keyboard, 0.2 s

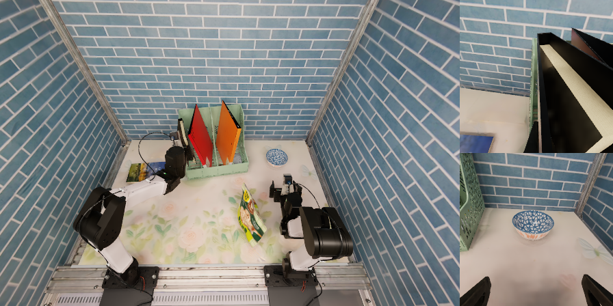R 264 791 481, 8 21 97, 99 -11 -6, 91. L -211 664 608, -11 18 98, 99 -9 13, 2. Camera 899, 1 77 64, 100 -2 0

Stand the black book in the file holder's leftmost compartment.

L> d2 f25 w5 k2 j1 x2
